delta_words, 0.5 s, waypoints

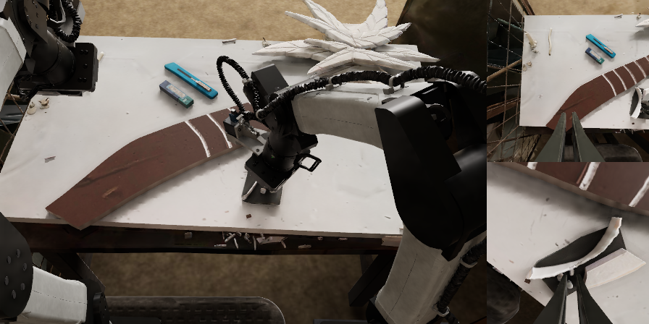R 58 670 397, -13 99 10, 66 1 75, 14. L -243 487 456, 1 89 46, 100 0 -2, 9. Camera 692, 2 84 54, 100 -2 0

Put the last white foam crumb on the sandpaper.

R right 16 up 70 near 1 tipaway 2 cw 9 tipleft 2 close 1 L down 1 tipaway 0 close 1
